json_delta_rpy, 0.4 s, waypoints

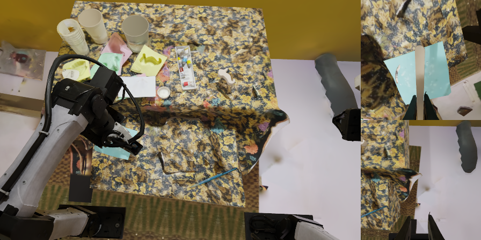R 274 -354 313, 47 0 -88, 1 -100 1, 20. L 253 227 180, -3 1 -100, -85 52 3, 8. Camera 74 23 816, 35 1 -94, 4 -100 0

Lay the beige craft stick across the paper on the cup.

{"right": {"grip": 0.21}, "left": {"position": {"x": 0.7, "y": 6.6, "z": -17.3}, "rotation": {"roll": 0.1, "pitch": -0.2, "yaw": 0.1}, "grip": 0.00}}
